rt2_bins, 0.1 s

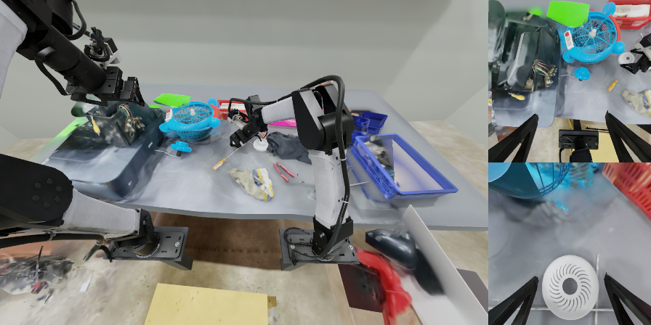R 460 6 20, 36 47 -80, 79 -62 0, 92. L 276 307 307, 48 0 -88, 1 -100 1, 92. Camera -113 -16 542, 63 -1 -77, 1 -100 2

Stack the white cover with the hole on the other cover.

0 128 128 128 128 128 128 0 128 128 128 128 128 128 0
